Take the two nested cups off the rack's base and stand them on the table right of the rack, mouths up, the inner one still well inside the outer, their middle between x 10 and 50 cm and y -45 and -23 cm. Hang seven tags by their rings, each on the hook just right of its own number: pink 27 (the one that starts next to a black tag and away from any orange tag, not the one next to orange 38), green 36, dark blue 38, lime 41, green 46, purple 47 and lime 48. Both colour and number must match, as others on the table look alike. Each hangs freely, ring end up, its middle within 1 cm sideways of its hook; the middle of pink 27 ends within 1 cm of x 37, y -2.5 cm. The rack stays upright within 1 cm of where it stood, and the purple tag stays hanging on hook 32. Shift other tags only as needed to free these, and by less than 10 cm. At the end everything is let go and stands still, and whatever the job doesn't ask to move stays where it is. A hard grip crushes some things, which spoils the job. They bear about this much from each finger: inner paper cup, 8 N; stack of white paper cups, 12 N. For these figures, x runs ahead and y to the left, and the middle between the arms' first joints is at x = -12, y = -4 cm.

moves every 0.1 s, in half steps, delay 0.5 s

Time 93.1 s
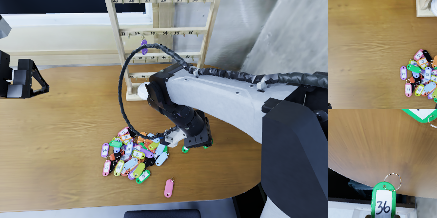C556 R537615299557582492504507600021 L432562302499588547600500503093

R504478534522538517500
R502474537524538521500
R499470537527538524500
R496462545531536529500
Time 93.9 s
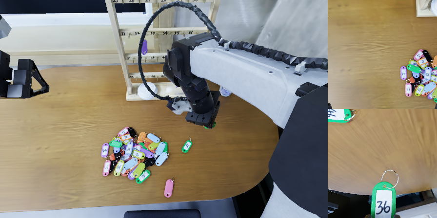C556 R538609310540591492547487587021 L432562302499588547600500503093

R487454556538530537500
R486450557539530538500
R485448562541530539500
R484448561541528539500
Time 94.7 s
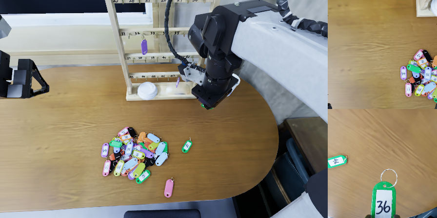C556 R535597320508599512576486563021 L432562302499588547600500503093

R485442569545522540500
R485440569548522539500
R485434569549522541500
R486430570552522540500
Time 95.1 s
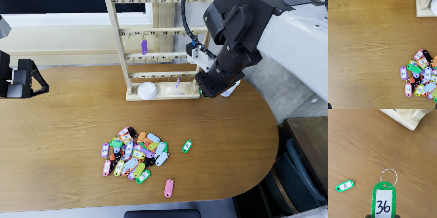C556 R532589325492595529585491552021 L432562302499588547600500503093

R487424573555522540500
R489420573556522538500
R489414573558522540500
R491424564553520536500
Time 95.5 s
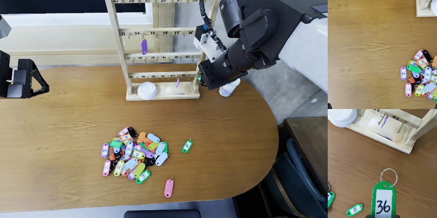C556 R530584330479586546591500542021 L432562302499588547600500503093

R491434554548516532500
R494446544539512522500
R499452537529508515500
R502454534524508508500
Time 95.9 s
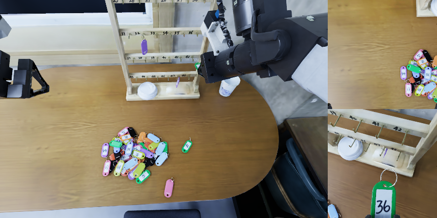C556 R527577335470571563593508535021 L432562302499588547600500503093

R505460529521506506500
R505466526519506505500
R506466525518506503500
R504472521515506504500
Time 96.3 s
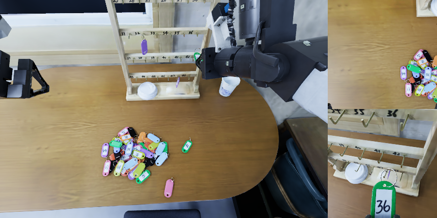C556 R526574338467560572594514531021 L432562302499588547600500503093

R505478516512504501500
R504486511507504500500
R505492506
R505498504
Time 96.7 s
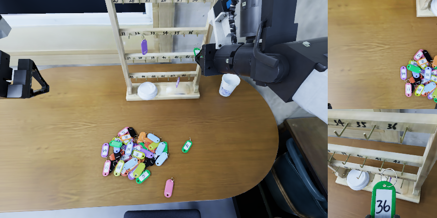C556 R525572340466556575594515531021 L432562302499588547600500503093

hold
hold
hold
hold
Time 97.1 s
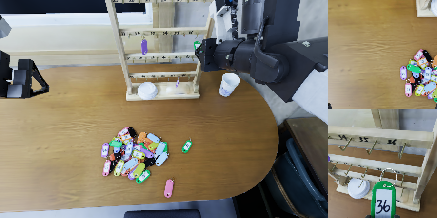C556 R525569342466552578594515531021 L432562302499588547600500503093

R504492511
R507484523
R506484528
R502496527
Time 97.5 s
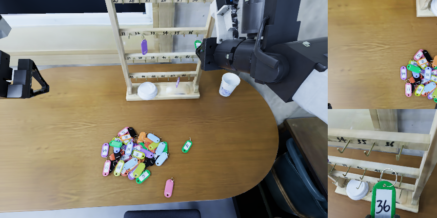C556 R526569342467552579594514530021 L432562302499588547600500503093

R497514520494496498500
R495518519494496498500
R497514520494496498500
R496506515
R495504509
R493506502497494500500
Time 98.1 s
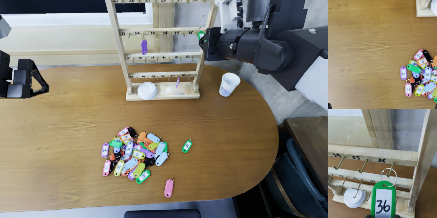C556 R527565347468550581595514528021 L432562302499588547600500503093

R493508502496494499500
R493510502496494499500
R493510502496494499500
R494508501497496498500
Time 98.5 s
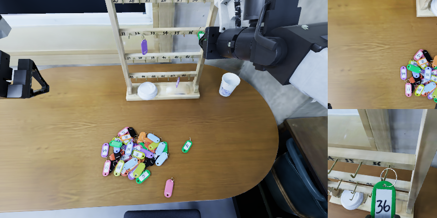C556 R528566349469551581595514527021 L432562302499588547600500503093

R496506499
hold
hold
hold
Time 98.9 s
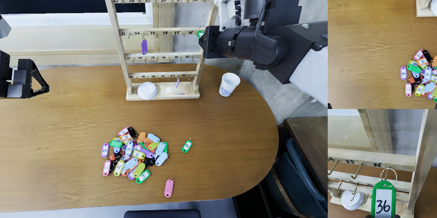C556 R528566349468551580595515528021 L432562302499588547600500503093

hold
hold
R496500499
R491500498
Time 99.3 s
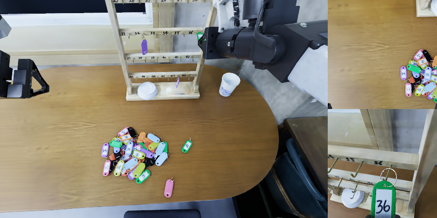C556 R527567349468552579595514529021 L432562302499588547600500503093

R491500498
R490500497500500500500
R491500498
R496500499
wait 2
R496502499
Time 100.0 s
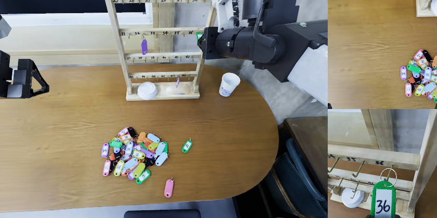C556 R527567349467552579594514530021 L432562302499588547600500503093

R493502500502502501500
R494508501
R499512502
R502518501
R503526500
R504528498499502502500
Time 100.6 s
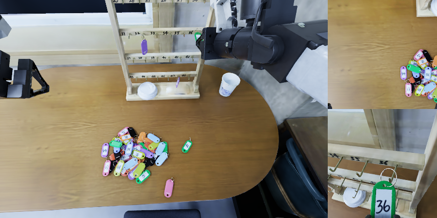C556 R525567348467552579594514531021 L432562302499588547600500503093

R503518500
R503508500
R503506500
R503506500
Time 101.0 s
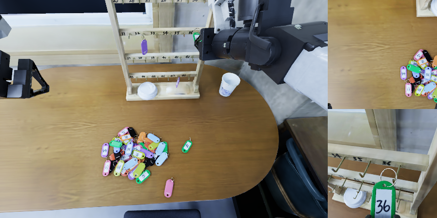C556 R525568349467552579594514531021 L432562302499588547600500503093

R501506498
R503508500
R501506498
hold
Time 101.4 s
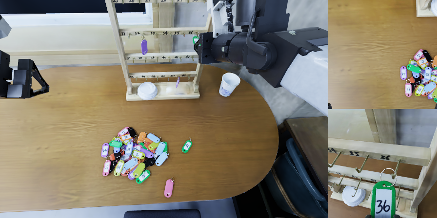C556 R525570349467552578594514531021 L432562302499588547600500503093

R503494500
R501492498
R501494498
R502496497
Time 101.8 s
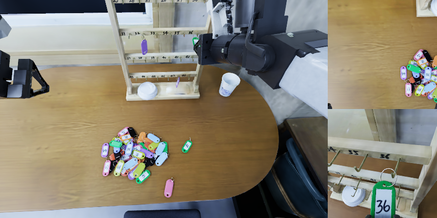C556 R525571348467553578594514530021 L432562302499588547600500503093

R502496497
R502496497
R501496498
hold
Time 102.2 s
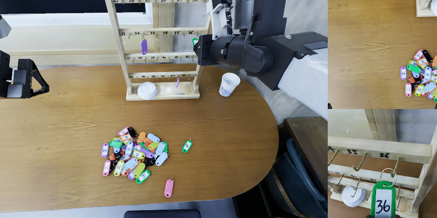C556 R525571349467552579594515530021 L432562302499588547600500503093

hold
hold
hold
R501500498500500500518
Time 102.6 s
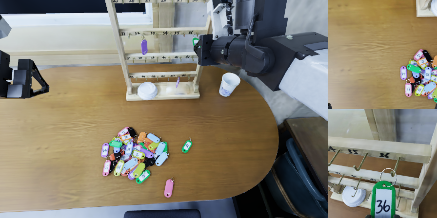C556 R525571348467552579594515530021 L432562302499588547600500503093

R501500498498500499518
R506502482498500499513
R510504465
R512516439494510498500
R509526423490518497500
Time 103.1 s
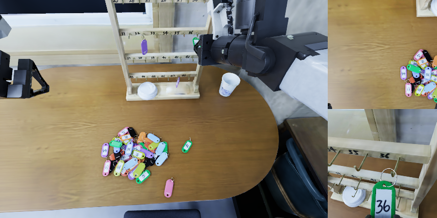C556 R525571348467552579594515530027 L432562302499588547600500503093

R505528441488518496500
R485544451484516495500
R472558461479518494500
R455574453475518493500
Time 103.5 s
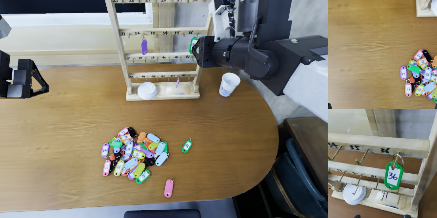C556 R526571345467552579594514530039 L432562302499588547600500503093

R472558464481516495500
R477554467482514494500
R471556465482514494500
R455562457481512493500
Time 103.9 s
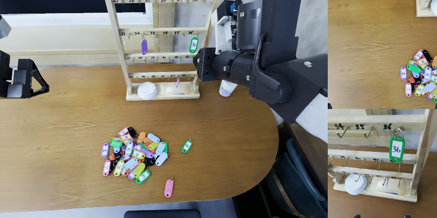C556 R525572336473554580596514523039 L432562302499588547600500503093

R466556466482508491500
R478560473482512491495
R485560473482514491495
R471568462479516489493
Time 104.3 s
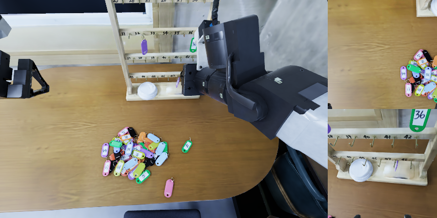C556 R517579329477560577597514518039 L432562302499588547600500503093

R461578452476518489500
R461582449474520488500
R462576451477522487500
R461566452479522489500
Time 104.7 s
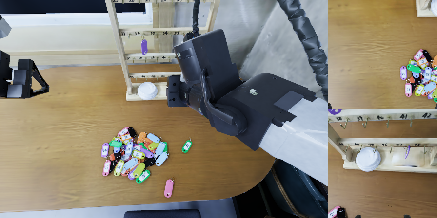C556 R510583324479564574598514515037 L432562302499588547600500503093

R457558454480520490500
R473538469486518492500
R474540468486516489500
R471544462484516488500
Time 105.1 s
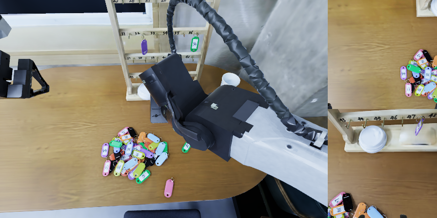C556 R501595315485573567599512509032 L432562302499588547600500503093

R457554454483516487500
R472548464485514486500
R478548463484514485500
R475546460484516485500
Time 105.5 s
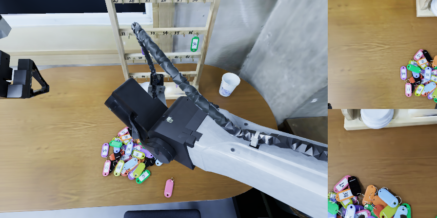C556 R494602308490579561599511502032 L432562302499588547600500503093

R464550455484514485500
R475548458485510483500
R484544465487508485500
R488536473488508486500
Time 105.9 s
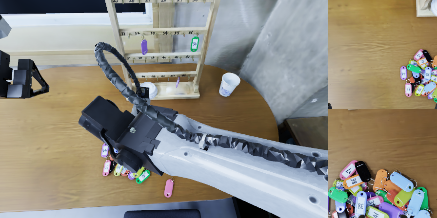C556 R486609302495583555600508497032 L432562302499588547600500503093

R481534475490504487500
R482534474490502487500
R490534474489502484500
R494530478491502485500
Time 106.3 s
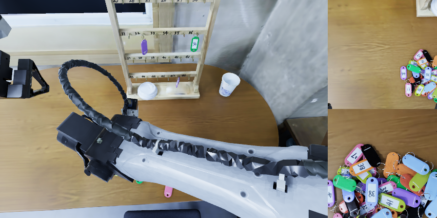C556 R479614297498586551600506493032 L432562302499588547600500503093

R496528479491500485500
R499528479491500485500
R497528480491500485500
R497528480491500485500
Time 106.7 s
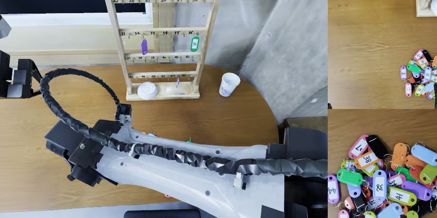C556 R475617294500587549599505491032 L432562302499588547600500503093

R503526482491500485500
R507522485493500487500
R511520486493498487500
R510518487495498486500
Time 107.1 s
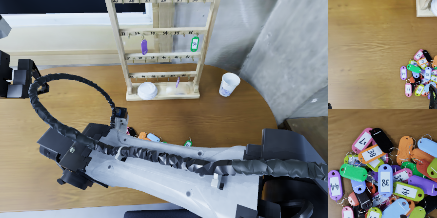C556 R472618293501588547599504490032 L432562302499588547600500503093

R510518487495498486500
R511518489495498486500
R510516490494500488500
R509510495496500492500
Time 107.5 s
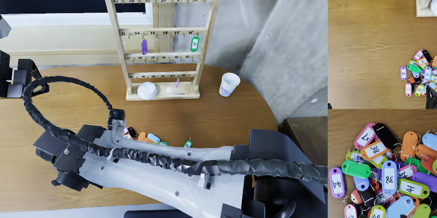C556 R471619292501589546599504490032 L432562302499588547600500503093

R505504496
hold
hold
hold
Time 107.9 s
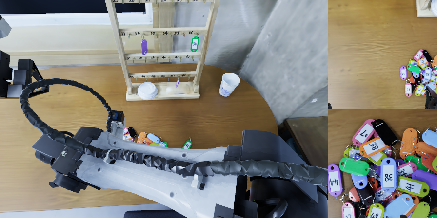C556 R471621291503589545600501491032 L432562302499588547600500503093

hold
R502520507484498498500
R506542512468496493500
R506538512471494492500
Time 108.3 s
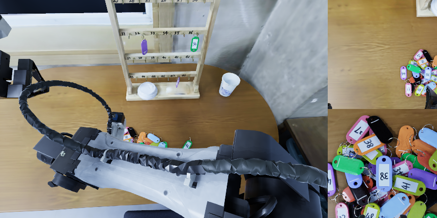C556 R472622290506589544600498490032 L432562302499588547600500503093

R512540524475496493500
R511532521479498494500
R504528524482498497500
R505526526485498496500
R508520519488498496500
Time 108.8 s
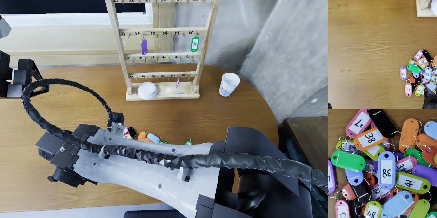C556 R471626291507593535599496491032 L432562302499588547600500503093

R506518515492498497500
R502516514498500499500
R502516514
R505518514
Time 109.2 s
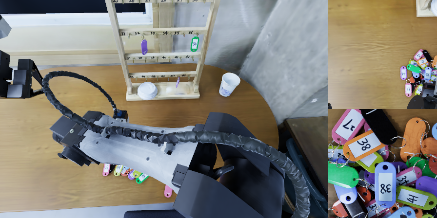C556 R472630294509596527599493490032 L432562302499588547600500503093

R506520512
R509522512
R513522510
R514520508
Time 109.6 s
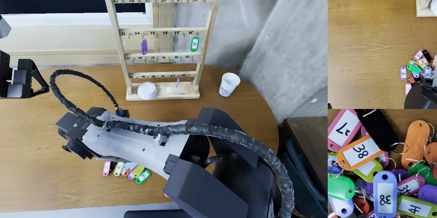C556 R472632295510596525599492490032 L432562302499588547600500503093

R514516508
R514514508
R511512506
R506508505
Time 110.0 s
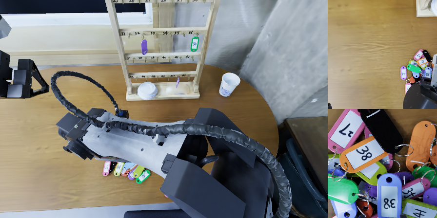C556 R472633295509596525599493490032 L432562302499588547600500503093

R503504500
hold
hold
hold
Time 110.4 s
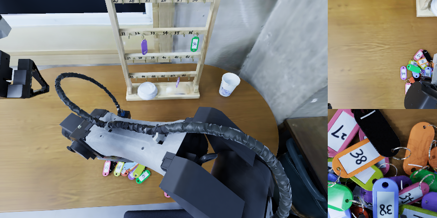C556 R473634296510596525599493490032 L432562302499588547600500503093

hold
hold
R500498500500500497495
R500498500501500498495
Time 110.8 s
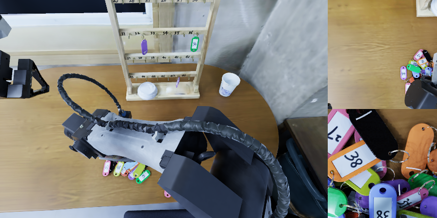C556 R473635296510596525599492490032 L432562302499588547600500503093

R499498502501500498492
R499498502500500500492
R499498502500500500492
R499498502500500500492
R499498502500500500492
